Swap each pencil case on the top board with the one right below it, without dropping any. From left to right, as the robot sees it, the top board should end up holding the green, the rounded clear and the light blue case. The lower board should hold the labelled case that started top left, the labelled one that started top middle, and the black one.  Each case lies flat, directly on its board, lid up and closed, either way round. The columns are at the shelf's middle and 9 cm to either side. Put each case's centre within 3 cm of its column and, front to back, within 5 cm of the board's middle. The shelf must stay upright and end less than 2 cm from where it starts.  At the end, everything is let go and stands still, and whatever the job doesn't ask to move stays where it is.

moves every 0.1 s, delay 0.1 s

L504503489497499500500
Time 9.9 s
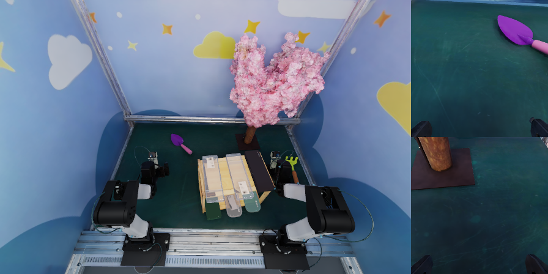C550 R594709375510555583600496491092 L436712377497549587600497506092

L508506477493497499500
L514505466492497499500
L517502460492497499500
L518504458491497499500
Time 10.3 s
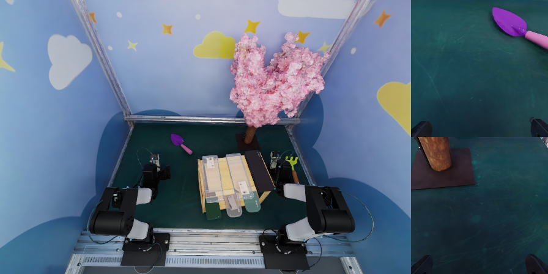C550 R594709375510555583600496491092 L441711369498552585600496505092

L517506456491497500500
L516509455490497500500
L514510453490496501500
L506511465491495502500
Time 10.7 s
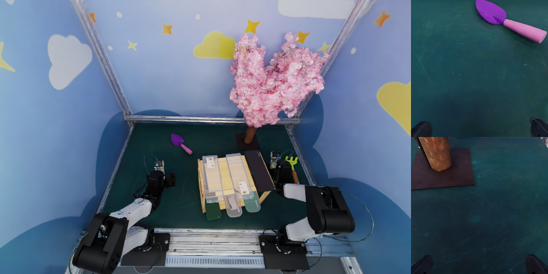C550 R594709375510555583600496491092 L450709357501555583600495502092

L505511465491495502500
L506512462491495502500
L510508457493495502500
L511505456495496502500
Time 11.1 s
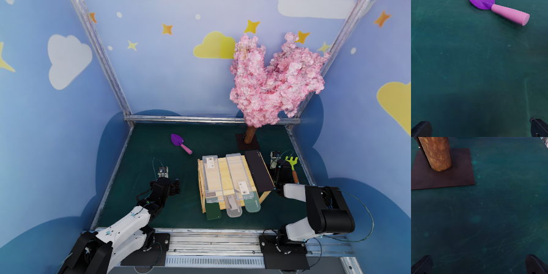C550 R594709375510555583600496491092 L458708345505558581600494498092

L507507456494494503500
L503506458495493503500
L503501461497493502500
L504495465500492501500
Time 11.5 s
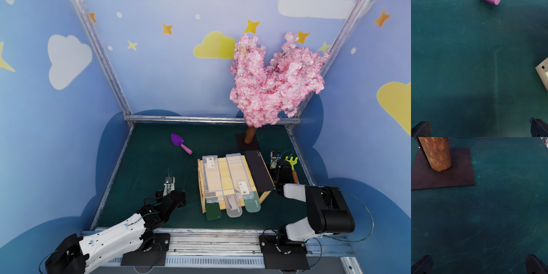C550 R594709375510555583600496491092 L466710332509562578600494493092

L502491472502492500500
L502492473503492500500
L502492472503492500500
L500492478504493500500
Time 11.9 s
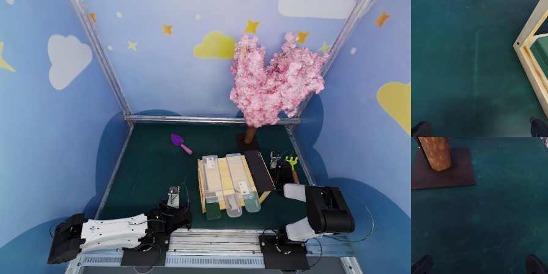C550 R594709375510555583600496491092 L472709320513564576599492490092

L503490479504493499500
L505490479505493498500
L507489479505495499500
L511492479505495500500
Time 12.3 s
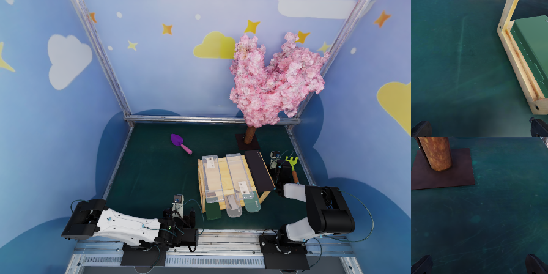C550 R594709375510555583600496491092 L479709310515564575599491488092

L512493480505495501500
L518492478505496501500
L523493480505496501500
L525495484505495503500
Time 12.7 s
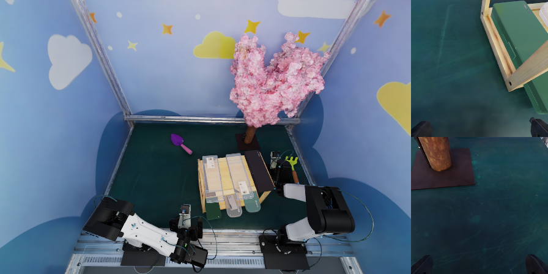C550 R594709375510555583600496491092 L489709300514563576599489491092

L525496487506496504500
L527497491506497507500
L529496494505498509500
L531495497505498510500
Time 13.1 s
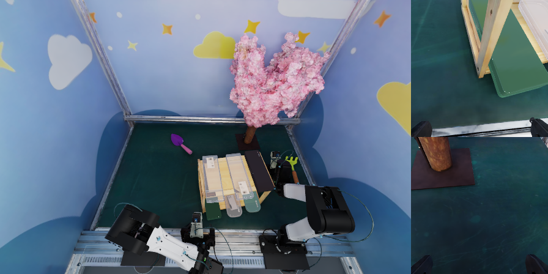C550 R594709375510555583600496491092 L501710295512562577599490493092

L517494500505499510500
L516494505505498511500
L518493508505497513500
L528493508504497514500
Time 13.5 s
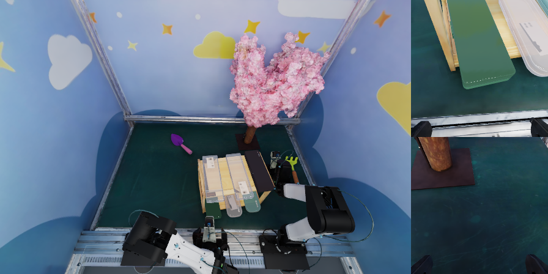C550 R594709375510555583600496491092 L512710293509562578599490496092

L516494507504499513500
L514494508503499514500
L515494509503498515500
L523494509502497514500
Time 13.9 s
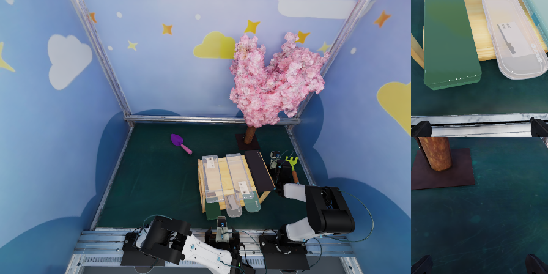C550 R594709375510555583600496491092 L526709293505563578600492500092

L515496509502498514500
L506496508502499513500
L502497508503499512500
L502497507503499511500
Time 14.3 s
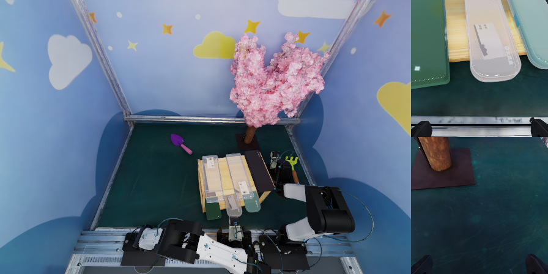C550 R594709375510555583600496491092 L534709293503563577600493502092

L500498507503499511500
L498498508503499510500
L496498508503499510500
L496498508503499510500
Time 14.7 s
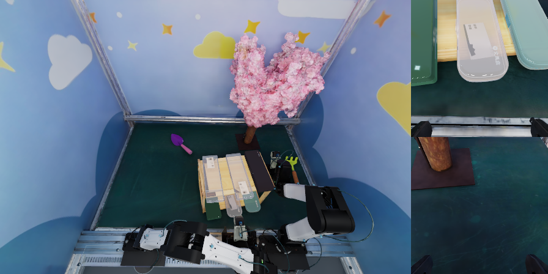C550 R594709375510555583600496491092 L538709293502563577600493503092

L496498507503499510500
L496498507502499509500
L494499507502500509500
L491499507503500509500
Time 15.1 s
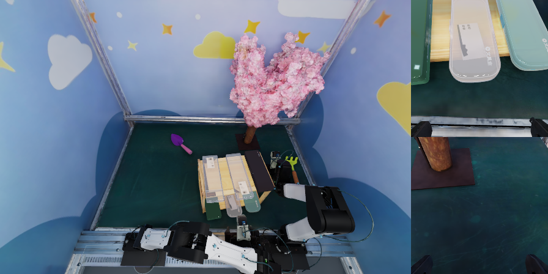C550 R594709375510555583600496491092 L540708294502564577600492504092

L489500506503500510500
L489500506503500510500
L489499506503500510500
L489499506503500510500
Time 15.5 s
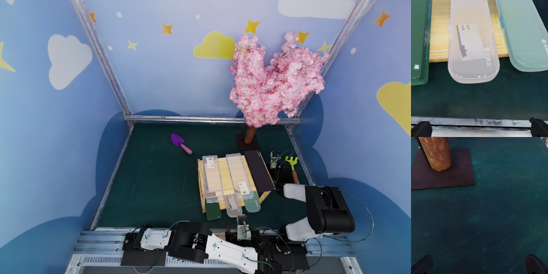C550 R594709375510555583600496491092 L540709294501563577600493504092

L490499505502500509500
L491498504502500507500
L494497503502500504500
L497498502
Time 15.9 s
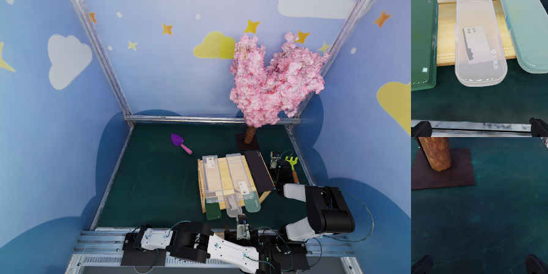C550 R594709375510555583600496491092 L538709295496562578600501504092

hold
hold
hold
hold
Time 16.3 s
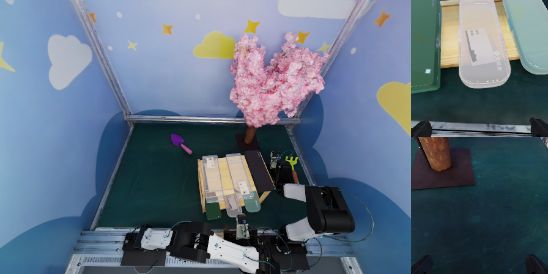C550 R594709375510555583600496491092 L537709295496562579600501504092

hold
hold
hold
L504508507499498498500
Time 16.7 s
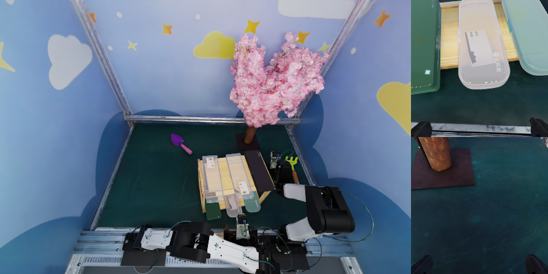C550 R594709375510555583600496491092 L538709296496561579600501505092

L507515513499495497500
L509520520499494497500
L509522523499494497500
L507515517499497498500
L506508512
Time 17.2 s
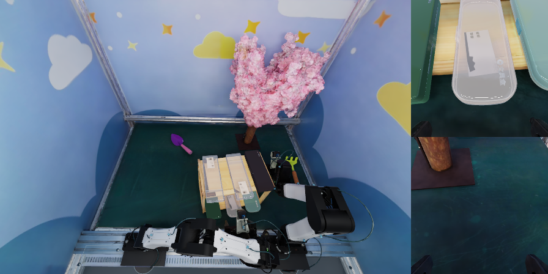C550 R594709375510555583600496491092 L538715303490561578599502512092

L505504514500502498500
L503504519501503498500
L500504523
L501500522500502498500
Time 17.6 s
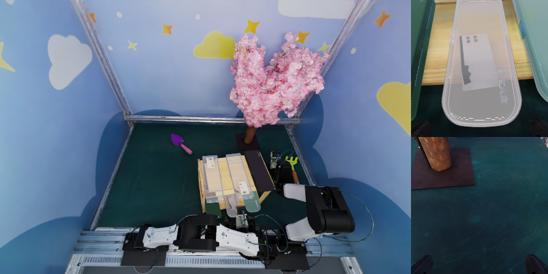C550 R594709375510555583600496491092 L537719310488560579599505511092

L504494517499502496500
L505491513499502494500
L504489508499501494500
L504488505499501494500
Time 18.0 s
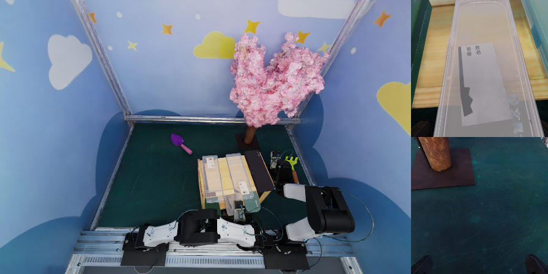C550 R594709375510555583600496491092 L537721314488561578599505511092

L504488502500500494500
L502488500500500495500
L502487500500500495500
L502487500500500495500
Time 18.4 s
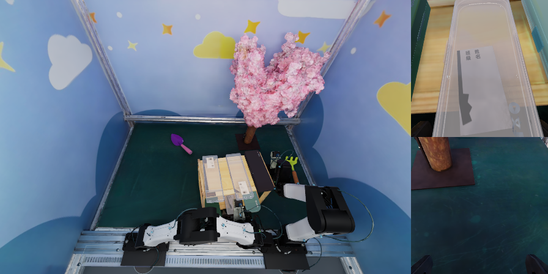C550 R594709375510555583600496491092 L537721315488561578599505511092

L502487500500500495468
L502487500500500495468
L501487500500500496484
L502487500500500496486
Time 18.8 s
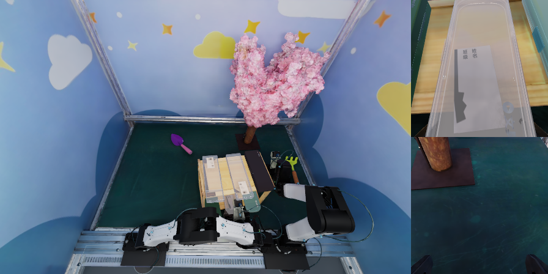C550 R594709375510555583600496491092 L537720315489561578599504511075

L501486498501499497486
L499488497502499499486
L499492495
L502492492
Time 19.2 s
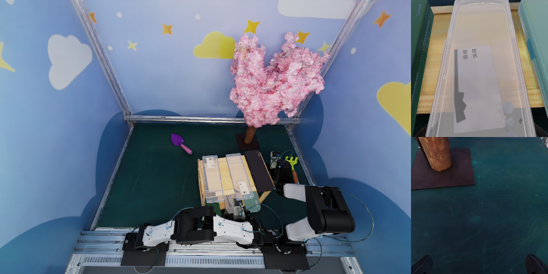C550 R594709375510555583600496491092 L537717315489561578599502512075

L504492491503500500490
L505493490
L503496490503501501490
L502498493503501502490
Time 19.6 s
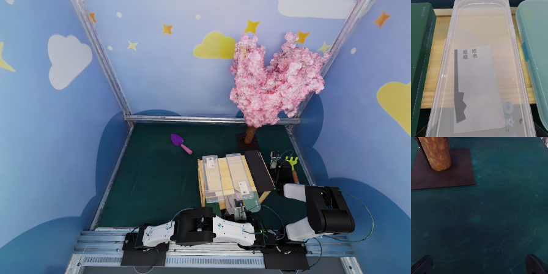C550 R594709375510555583600496491092 L538714312491561579599499512075

L501500496503501502490
L500501498503500503490
L501501498503500502490
L501501498503501503490
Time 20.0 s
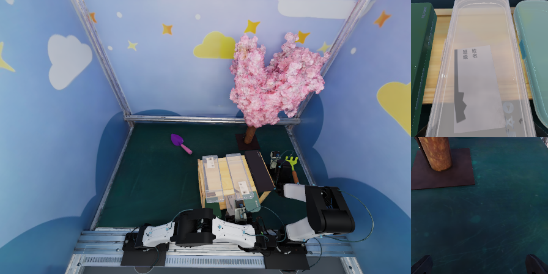C550 R594709375510555583600496491092 L538713312491561579599499513075

L500503499503501503490
L500504499502501503490
L499506500501500503490
L499505500
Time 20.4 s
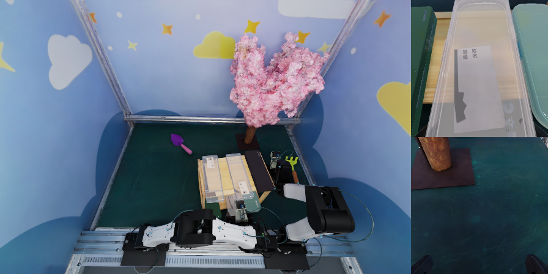C550 R594709375510555583600496491092 L539713312491559580599500512075

L499503500
hold
hold
hold
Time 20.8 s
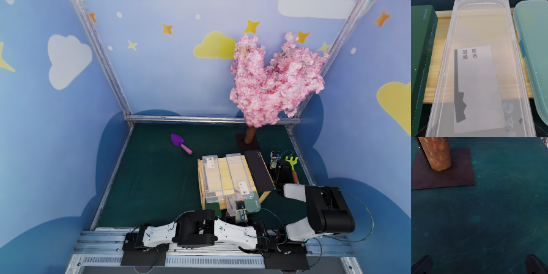C550 R594709375510555583600496491092 L538714312489559580599501512075

R499499496497498501500 L498493495504500501490
R499497493495495501500 L495487489508500502490
R500491491494495502500 L494484482509502503490
R500483493495495502500 L493485479508503504490
R499478493496495502500 L493483480505506504490
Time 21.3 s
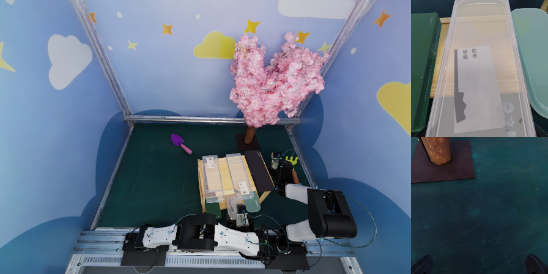C550 R595708373507559581600498493092 L538710306491553584600501509075

R498478491495495502500 L494481482502508504490
R498477487493494502500 L497479481499511502490
R497476485492494502500 L499474479496514501490
R497471483492494502500 L504467476494517498490
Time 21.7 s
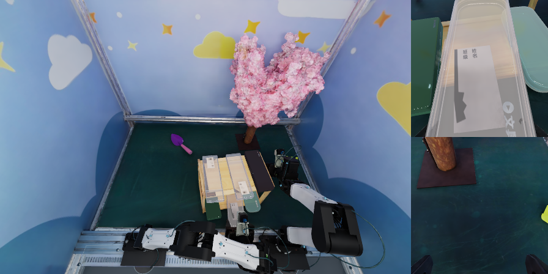C550 R596699371504561579600499496092 L537707299497551586600506500075

R496470481491493502500 L509465472491520497490
R496468478491493503500 L510467470490523498490
R496467476490493503500 L511469469489525499490
R494466473490493503500 L511471468488526500490
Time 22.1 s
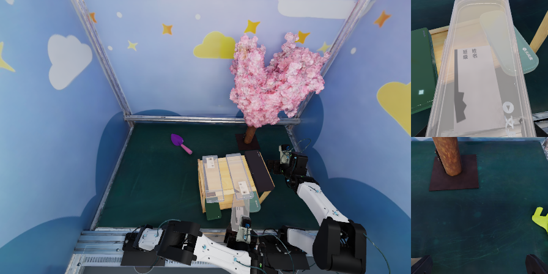C550 R596685367499564576600501500092 L539695290518557580597504475075

R492466472490493503500 L513471467488527500490
R490467470490494503500 L513469468488528499490
R489468468490494504500 L513467468489529499490
R486468465491496504500 L510460471491528498490
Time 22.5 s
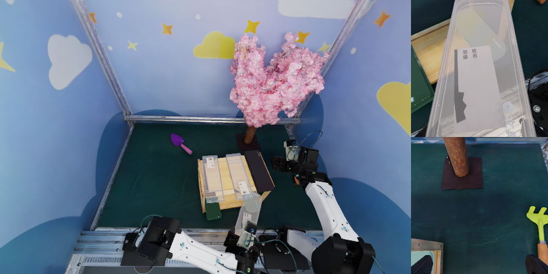C550 R595674362496568573600503503092 L540687282534562571589504455075

R484467463491497503500 L508454473493527497490
R481472463492498502500 L500452484498520497490
R480477466493498502500 L493452494501514497490
R481483467493500501500 L490452501504509497490
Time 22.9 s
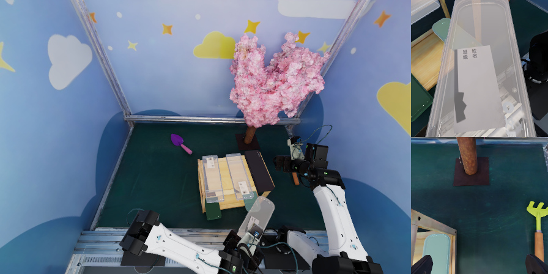C550 R590662353492570571600504506092 L539675278546563562578504438075

R489491475494501501500 L493461502503506496490
R486492475496501500500 L487462509502500494490
R482492473497501500500 L481464517501495492490
R483491477 L483467516500494491490
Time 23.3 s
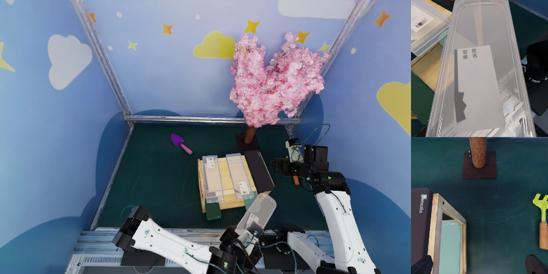C550 R582659346490573568599505510092 L534666280546561564577509437075

R485490477499501500500 L479469521499492491490
R486493477 L475473527498490491490
R481495474500501500500 L472477533497488492490
R481495474501501500500 L468481535497487493490
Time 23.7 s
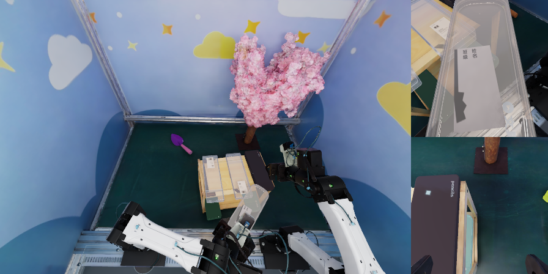C550 R575658340487573567599505514092 L528661287543560568582506443075

R485495475501503500500 L466487535497487495490
R485498476501504499500 L466492534497488496490
R486500477501504499500 L466494534497488497490
R488500478502505500500 L467495534497489497490
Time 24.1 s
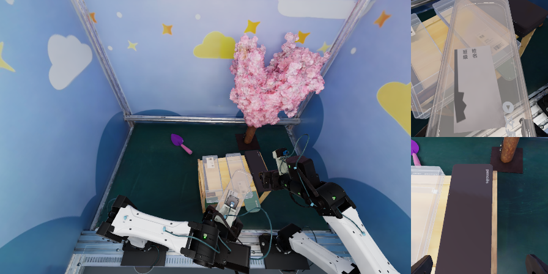C550 R565656332482571568598505520092 L518658299533560573589506455075

R491500480503506500500 L468496532497490497490
R490501480503506500500 L469497532496491496490
R489503480504506500500 L471497532496492495490
R491503482505507500500 L474497530495493495490
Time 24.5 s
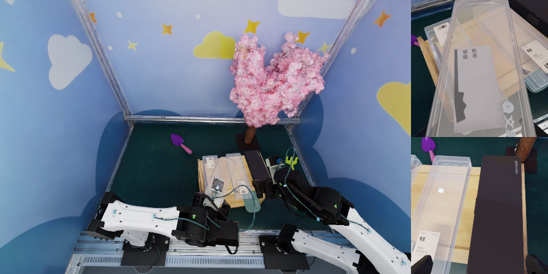C550 R557655324477569569596507526092 L507657311522560577594507468075

R491504484505507499500 L476498529495493495490
R492505486505507499500 L480499527495494494490
R493505487506507499500 L483500524496495494490
R497503491506507500500 L489500519496497493490
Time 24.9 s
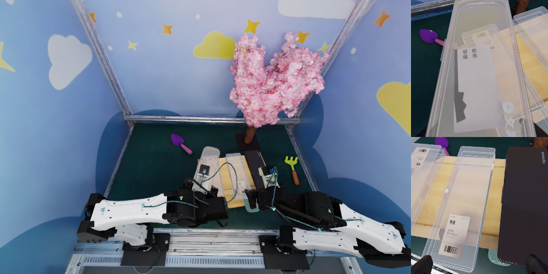C550 R549657316474567570596507529092 L496656322511562578598507480075

R499502494505506499500 L493499514497498493490
R501502496505505499500 L495499511497499493490
R500502496504503498500 L497499509498499493490
R501501497504502498500 L498499508498499493490
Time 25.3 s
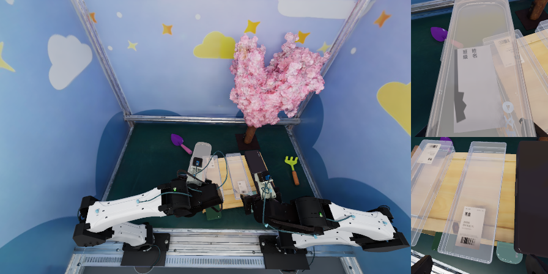C550 R545658312473565571596509528092 L491656328506563577599508486075

R502500499504502498500 L500499506499500492490
R502500499504501497500 L501499505499500492490
R502500499504501497500 L501498505499500492490
R502500499504500497500 L501497506499500492490
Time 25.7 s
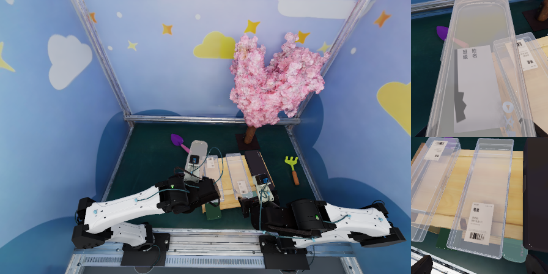C550 R543659311473565571595509529092 L489656329504563578599508488075

R502499499504500497500 L501498506499500492490
R504499501504501497500 L504498503499501492490
R505498502504502497500 L506498501499502492490
R507498504504502497500 L508498500499503492490
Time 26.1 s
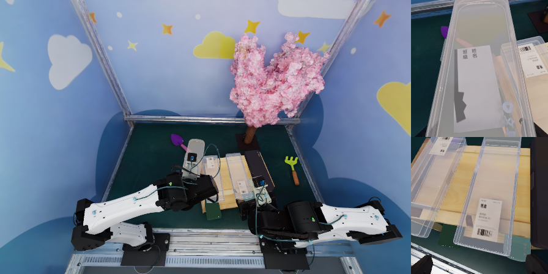C550 R542660310472566570595508530092 L487656331502563578599508491075

R507497504505502497500 L508498500499502492490
R507497504505501497500 L508498500499502491490
R507497504504501497500 L508498500499502491490
R506498504503501498500 L507498500500502492490
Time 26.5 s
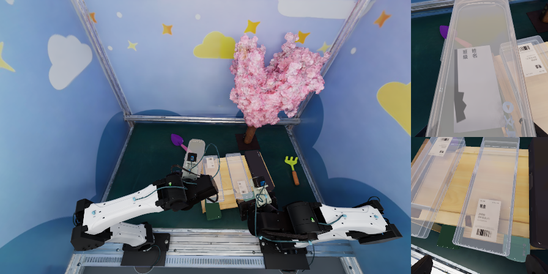C550 R542659310473565572595506530092 L487656331504564577599506490075

R505498503502501498500 L507498501500502494490
R503499502 L506499501500501497490
R502499501 L504500501
hold
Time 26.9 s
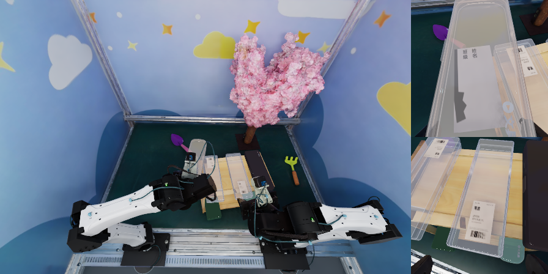C550 R543659311475564573596504529092 L489656331508564577599501488075

hold
hold
hold
R499499504503508500500
R499498508506515500500
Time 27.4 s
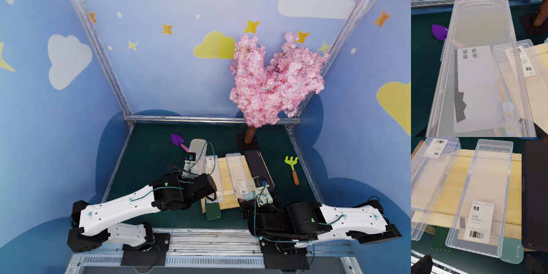C550 R544659311476563574596504528092 L489656331509564577599501488075

R494501511507519499500
R490507512507519498500
R490510511504512500500
R492511509501505502500
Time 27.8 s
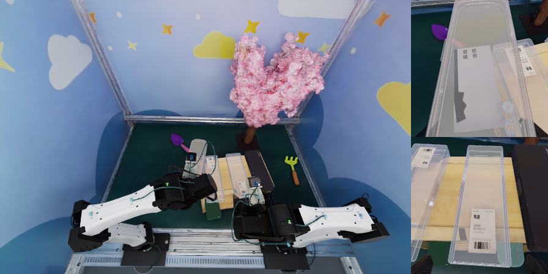C550 R539662314492560580599499511092 L489656331508564577599501488075

R495510509500501503500
R496514508
R497515507
R497514506
